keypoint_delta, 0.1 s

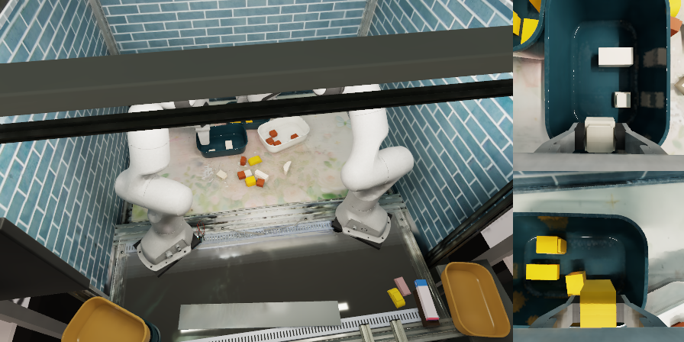R 4 1096 1173, 0 100 0, 100 0 5, 31. L -244 1104 1021, 0 100 0, 16 0 -99, 30. Camera 1191, 0 81 59, 100 0 0

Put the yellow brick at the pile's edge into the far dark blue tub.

R497532505503500500493501500 L502535507497500506499500495
